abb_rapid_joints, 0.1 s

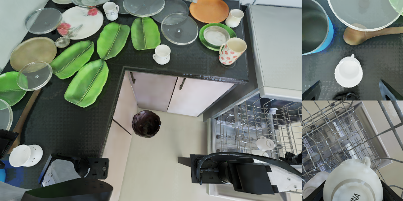R joints -84 151 67 10 15 40, 1 -668 -219, -23 -30 -93, -80 59 0, 75. L joints 77 46 42 -60 0 0, 44 445 129, 10 43 -90, 97 -23 0, 92. Camera 54 -3 553, 36 2 -93, 2 -100 -1
T_ROB_R: MoveAbsJ [-83.8,150.7,67.2,9.6,15.3,40.2], vmax, fine, tool0;
T_ROB_R: g_MoveTo 75.5;
T_ROB_L: MoveAbsJ [76.6,46.2,41.8,-60.1,0.3,-0.2], vmax, fine, tool0;
T_ROB_L: g_MoveTo 91.8;

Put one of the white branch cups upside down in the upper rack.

T_ROB_R: MoveAbsJ [-84.6,151.2,68.6,10.1,17.7,40.6], vmax, fine, tool0;
T_ROB_R: g_MoveTo 71.3;
T_ROB_L: MoveAbsJ [77.3,45.9,40.1,-60.4,0.3,0.1], vmax, fine, tool0;
